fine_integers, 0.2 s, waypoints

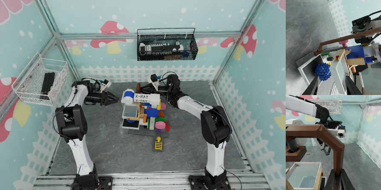R 431 50 267, 12 99 -7, 99 -12 0, 12. L 402 199 208, 9 -94 -32, -36 -33 87, 47. Camera -121 48 892, 63 -1 -77, -1 -100 0
43051,4974,26671,-13507,-11928,-12648,1226,40225,19919,20842,18896,-2923,3319,4728

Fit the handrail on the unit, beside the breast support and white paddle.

43046,4999,25786,-13738,-11869,-12372,0,40212,19912,20868,18879,-2923,3324,4802
